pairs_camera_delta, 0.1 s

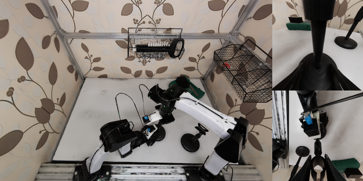R 145 168 661, 1 63 78, -29 -74 61, 33. L 130 270 772, 84 -22 49, 50 66 -55, 67. Camera 802, 0 -63 -77

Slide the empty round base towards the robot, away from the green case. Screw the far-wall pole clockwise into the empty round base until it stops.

R: position x=+3 y=+4 z=+0 rotation rx=-0.3 ry=+10.7 rz=+12.4 grip=-33 | L: position x=-5 y=+10 z=+13 rotation rx=-1.8 ry=-3.2 rz=+1.4 grip=+1
